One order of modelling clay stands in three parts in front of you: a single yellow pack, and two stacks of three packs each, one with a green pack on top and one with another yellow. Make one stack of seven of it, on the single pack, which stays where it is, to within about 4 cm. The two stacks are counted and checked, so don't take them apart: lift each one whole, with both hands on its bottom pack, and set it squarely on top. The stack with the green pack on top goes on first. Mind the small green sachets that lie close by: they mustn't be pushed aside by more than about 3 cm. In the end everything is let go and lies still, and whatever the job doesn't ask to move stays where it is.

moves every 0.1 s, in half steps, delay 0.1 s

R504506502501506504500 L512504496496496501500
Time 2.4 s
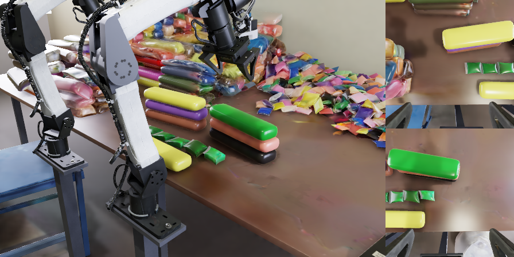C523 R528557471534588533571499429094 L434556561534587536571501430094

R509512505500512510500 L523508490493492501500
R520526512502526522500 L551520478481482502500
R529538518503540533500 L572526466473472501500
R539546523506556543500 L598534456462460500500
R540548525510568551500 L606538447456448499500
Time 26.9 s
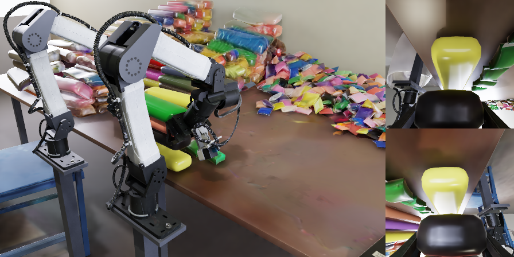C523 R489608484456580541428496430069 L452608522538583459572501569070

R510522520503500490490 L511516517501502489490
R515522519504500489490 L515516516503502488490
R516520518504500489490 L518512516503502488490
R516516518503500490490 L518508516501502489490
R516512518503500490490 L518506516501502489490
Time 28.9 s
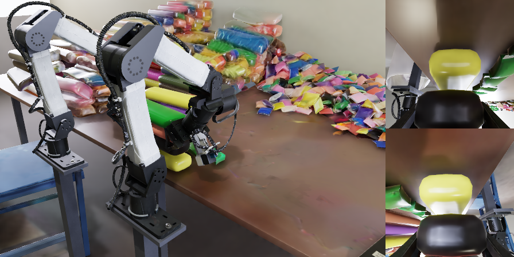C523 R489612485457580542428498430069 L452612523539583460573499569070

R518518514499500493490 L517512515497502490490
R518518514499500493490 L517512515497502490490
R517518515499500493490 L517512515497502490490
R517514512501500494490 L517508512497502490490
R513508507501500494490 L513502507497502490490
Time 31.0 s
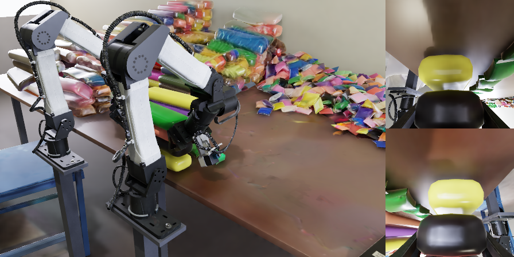C523 R491615487458580543428500430069 L454615525542581459573497569070

R495520491 L499516493
R497522492 L499518496
R498522494 L500516497
R496522495 L500518497
R500500500 L500500500500500500490
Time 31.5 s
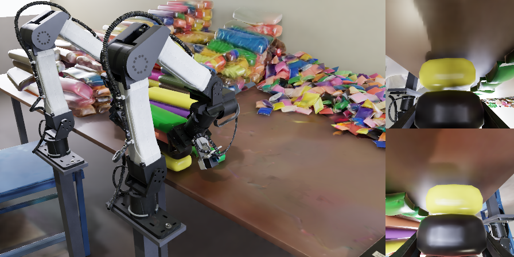C523 R490616486458580543428500430069 L453616525543580459573497568070

R500500500
hold
hold
R500500500500500500526 L500500500500500500524
R500500500500500500526 L500500500500500500524
R500500500500500500520 L496504501501498504519
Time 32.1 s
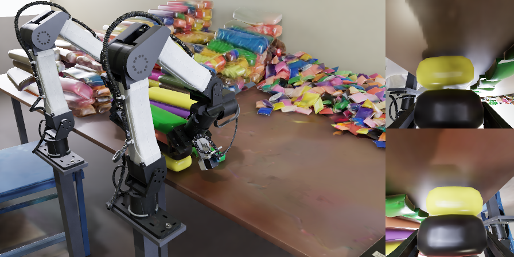C523 R491617486459581542428500430084 L455615524546578457574493567083

R500496503 L481516508504492518500
R498494504 L479520509505492522500
R498494504 L479520509505492522500
R500494503 L479520509505492522500
R500494503 L479518509505492519500
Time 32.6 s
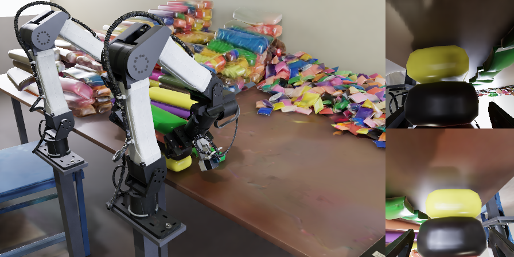C523 R491618486459581541428499430093 L456614524548576456575491566093

R498494504 L481516508504494518500
R498494504 L484512505503496513500
R503494500 L483508508502498509500
R508492497 L485504510
R516490485 L478498517
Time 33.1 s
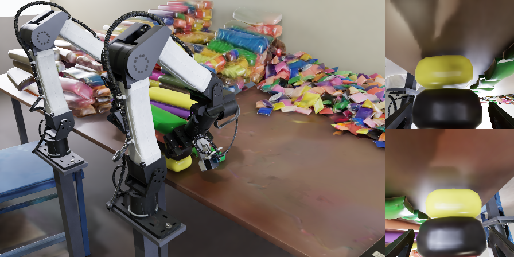C523 R491617486459581541428499430093 L454616525544580458573495568093

R527488476 L474494525
R539484472 L468486543
R543482471 L467482552
R554482491501494502500 L472472565500504500500
R560482509500490503500 L477468574498502501500
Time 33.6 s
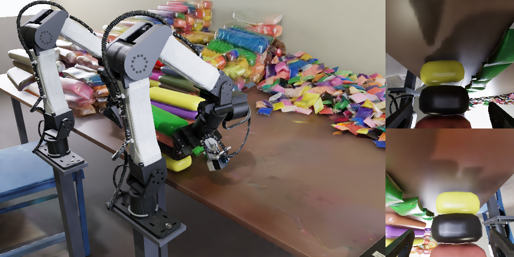C523 R498614482461581544427502432093 L450613532545580461571494571093

R573478544500486503500 L489454590498500501500
R582474568500486500500 L494446599496500501500
R579476591498486501500 L500444604494498502500
R566480600498488501500 L500448604492496503500
R539488614497486505500 L502458600491494505500
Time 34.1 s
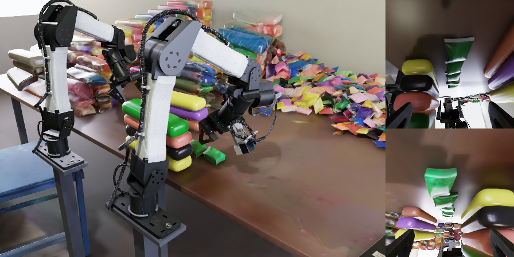C523 R516608495460581544432506427093 L451600555548581467567491574093

R524492621495490507500 L505466603488494504500
R509498631493494508500 L508480603492488503500
R500502635492496509500 L509490605496484501500
R492508636492498509500 L507504593497482500500
R490512633490500510500 L512514593497482500500
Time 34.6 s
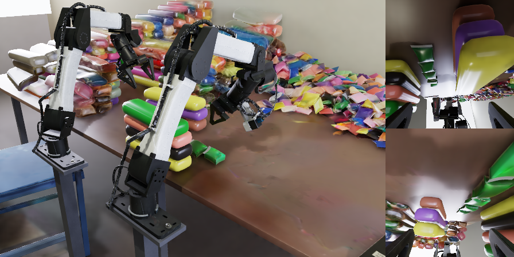C523 R523604524458581541440510421093 L455591579551582473561488578093

R478524614490502510500 L511530575496484498500
R470532600489502511500 L510538564496488498500
R459540573486504511500 L505538545494490499500
R457544559487506510500 L505534542498492497500
R463544534487506510500 L500528533500494497500
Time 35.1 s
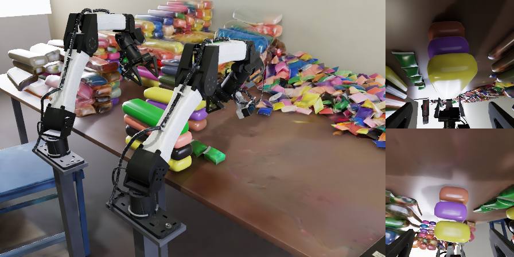C523 R519605548456581540443510418093 L458593590552582477556487582093

R477538526491506507500 L499524528
R492532519494506505500 L499522528
R500528513495506504500 L499524528
R500526510495504504500 L499522528
R500526510497504502500 L499522528
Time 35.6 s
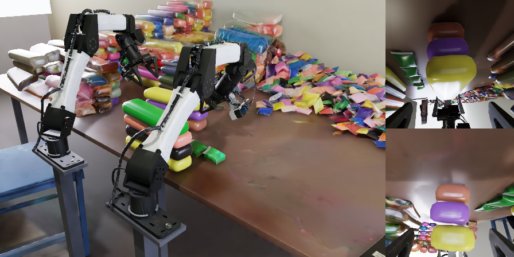C523 R515607551455581538442505419093 L458593590552582477555488583093

R500526510 L500520523
R501526507 L502512516
R501526507 L503504508
R501522507 L504498502
R501512507
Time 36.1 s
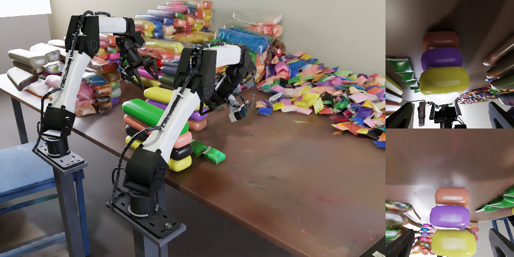C523 R515610551454581537440503420093 L458596594553582479553487584093

R502502506
hold
hold
hold
hold
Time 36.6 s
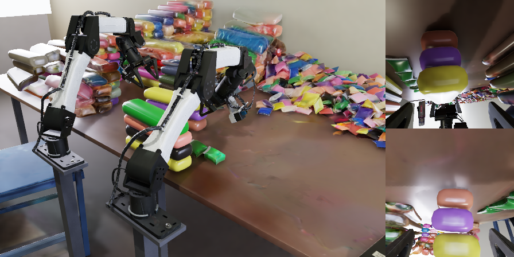C523 R515611552454581538440504420093 L458596594554582479553486584093

hold
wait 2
R498504501 L499512498497502500500
R495510504 L498522497496502501500
R486526508 L498550497492506503500
R481534515 L496574495491508505500
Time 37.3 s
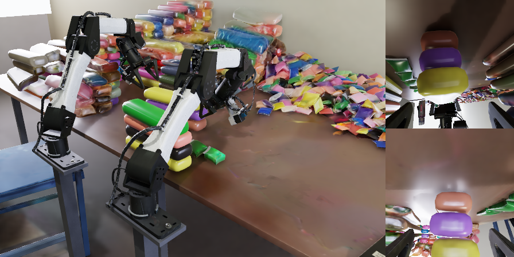C523 R514613552454581537440502420093 L459597594554581478553487584093

R476536521502500499500 L498596494489510506500
R482524529506502495500 L495604491488510507500
R491512527508502494500 L495584494492510506500
R492514522505502496500 L498572494495508504500
R496508521506502495500 L497560492498508504500
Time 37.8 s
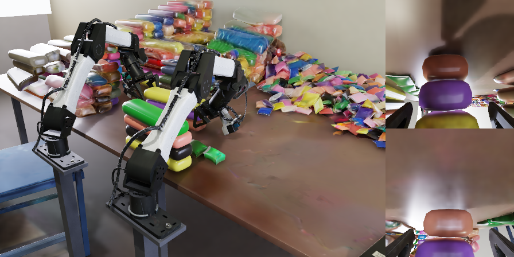C523 R509623554452581535441499419093 L458613594551581470557495582093

R495508519505502496500 L497558490498508504500
R494510512 L497548490498506504500
R491504515 L500544487498506504500
R490506513 L502540483498504504500
R489506511 L504538482498504504500
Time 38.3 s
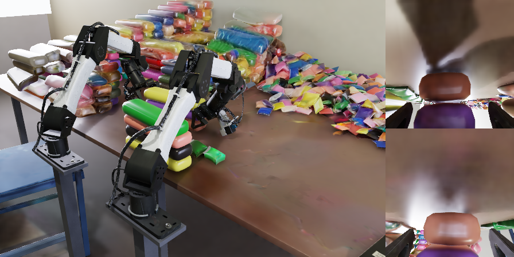C523 R507625556453580537440502420093 L459619594550581469558496581093

R492504509 L502534483498504504500
R492502509 L505526483
R493500511 L510524480
R492500509 L510524474497504505500
R492500509 L513518474497504505500
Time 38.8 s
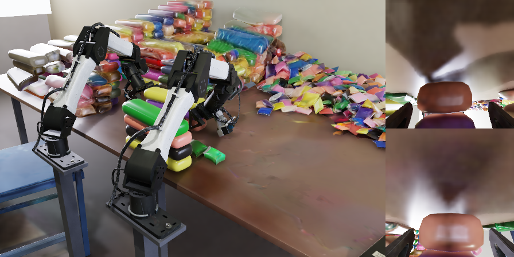C523 R505626558453580537440502420093 L459623594550581469558495581093

R493500508 L513514474497504505500
R497500505 L510514477497502505500
L505514478497500505500
L502512480497500505500
L502508480497500505500
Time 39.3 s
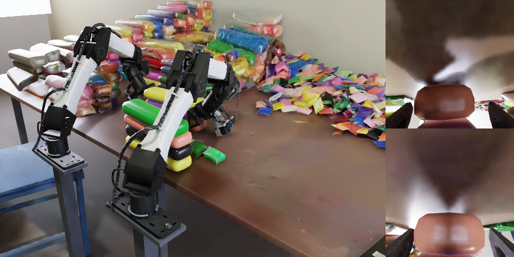C523 R503626558452580536440501420093 L460624593550581469559495581093

R502498503 L504504482
L504504482
R502498503 L503502485
R502498503 L501498492
R502496503 L499494498
